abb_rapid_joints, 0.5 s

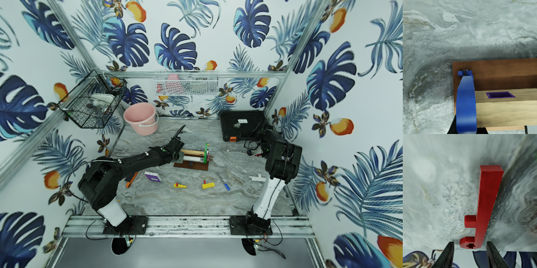R joints -19 125 91 -47 19 -114, 403 -500 17, 2 -34 -94, 100 5 0, 40. L joints -31 103 65 -23 -14 -23, 362 85 67, 51 -8 -86, -15 -99 0, 13. Camera -56 -61 808, 63 0 -78, 0 -100 0
T_ROB_R: MoveAbsJ [-19.1,125.1,90.7,-46.8,19.3,-113.9], vmax, fine, tool0;
T_ROB_R: g_MoveTo 39.9;
T_ROB_L: MoveAbsJ [-30.7,102.8,64.8,-23.0,-14.2,-23.5], vmax, fine, tool0;
T_ROB_L: g_MoveTo 12.5;

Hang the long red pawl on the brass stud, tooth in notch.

T_ROB_R: MoveAbsJ [-19.1,125.2,90.7,-46.6,19.0,-114.0], vmax, fine, tool0;
T_ROB_R: g_MoveTo 0.0;
T_ROB_L: g_MoveTo 0.0;
